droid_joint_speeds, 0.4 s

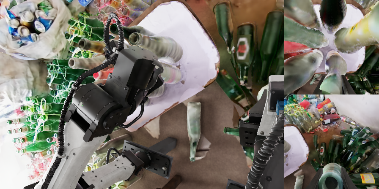R joints 7 65 65 -41 -1 -1, 332 -153 259, 75 12 -65, 16 -99 0, 30. L joints -21 94 91 -76 -21 -61, 327 140 199, 29 27 -92, 68 -74 0, 26. Camera 346 -132 694, -13 49 -86, 16 -85 -50

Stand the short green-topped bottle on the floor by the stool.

[0.00, 0.00, 0.00, 0.00, 0.00, 0.00, 0.74, 0.00, 0.00, 0.00, 0.00, 0.00, 0.00, 1.00]
